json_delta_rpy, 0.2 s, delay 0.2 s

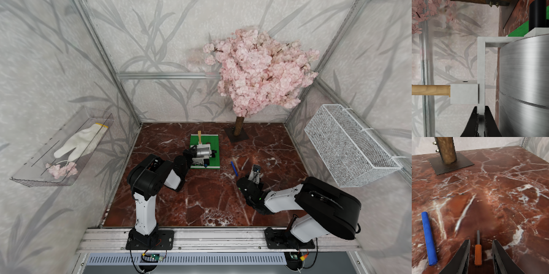R 291 -193 52, 87 -26 -43, -28 -96 0, 25. L 435 120 114, 93 -36 -7, -9 -1 -100, 8. Camera -54 58 797, 64 0 -77, -1 -100 0

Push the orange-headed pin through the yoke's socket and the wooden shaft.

{"right": {"position": {"x": 0.5, "y": 4.5, "z": -18.4}, "rotation": {"roll": 0.3, "pitch": -0.1, "yaw": 0.8}}, "left": {"grip": 0.00}}
